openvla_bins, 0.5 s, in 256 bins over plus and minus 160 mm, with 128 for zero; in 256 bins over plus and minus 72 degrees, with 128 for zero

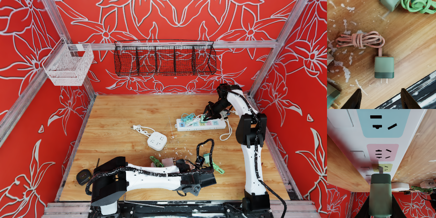R 245 52 994, -56 57 60, 6 75 -66, 26. L 123 332 765, 21 37 91, 84 42 -36, 57. Camera 880, -1 -65 -76

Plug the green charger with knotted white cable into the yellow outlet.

127 131 132 128 128 128 0 128 128 128 128 128 128 157
